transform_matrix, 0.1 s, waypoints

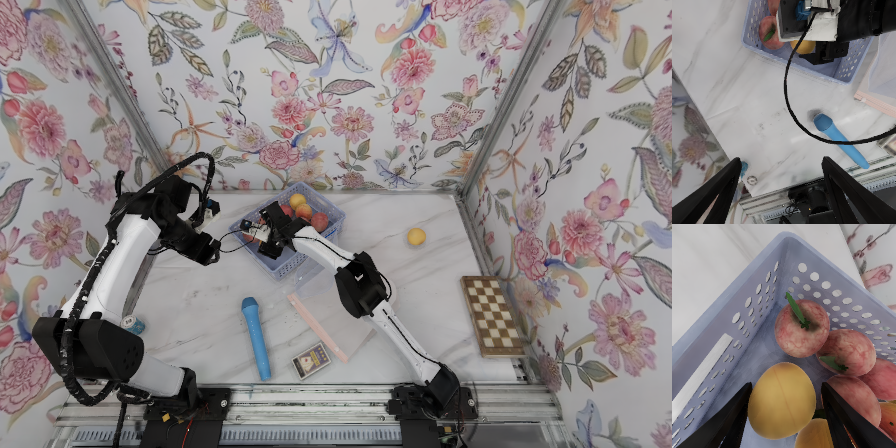R 471 168 48, 41 50 -76, 91 -29 30, 71. L 306 284 229, 25 -4 -97, -41 -91 -6, 84. Camera -139 -56 880, 64 -1 -77, 0 -100 0
right matrix: 0.074 0.909 0.410 0.471 0.817 -0.291 0.497 0.168 0.571 0.299 -0.765 0.048; gripper: 0.071
left matrix: 0.878 -0.407 0.252 0.306 -0.409 -0.911 -0.044 0.284 0.248 -0.065 -0.967 0.229; gripper: 0.084

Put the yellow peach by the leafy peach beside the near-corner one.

right matrix: 0.090 0.912 0.401 0.473 0.820 -0.296 0.490 0.168 0.565 0.284 -0.774 0.034; gripper: 0.070
left matrix: 0.881 -0.402 0.251 0.306 -0.404 -0.914 -0.045 0.285 0.247 -0.061 -0.967 0.229
